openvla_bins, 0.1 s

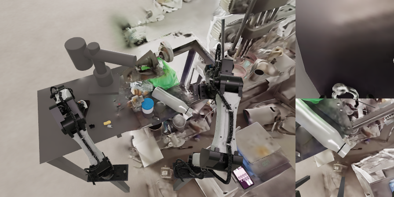R 266 -23 781, -1 9 100, 100 -4 2, 94. L -424 116 1051, 3 58 82, 25 -80 55, 40. Camera 950, -2 -56 -83

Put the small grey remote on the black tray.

128 128 128 128 128 128 255 128 128 128 128 128 128 110
